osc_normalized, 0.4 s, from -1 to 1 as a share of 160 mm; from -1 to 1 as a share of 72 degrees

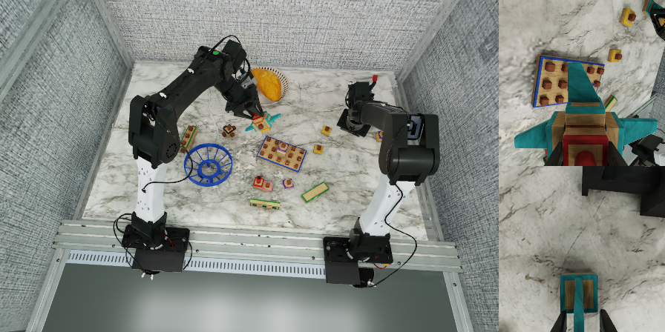R 437 -333 38, 41 -24 -88, -46 -89 3, 24. L 369 18 173, -8 -61 -79, -4 -79 62, 31. Camera -173 11 865, 46 3 -89, 6 -100 0

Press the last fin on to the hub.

[0.018, -0.006, -0.021, 0.002, -0.004, -0.001, 0.48, 0.000, 0.000, 0.000, 0.000, 0.000, 0.000, 1.00]
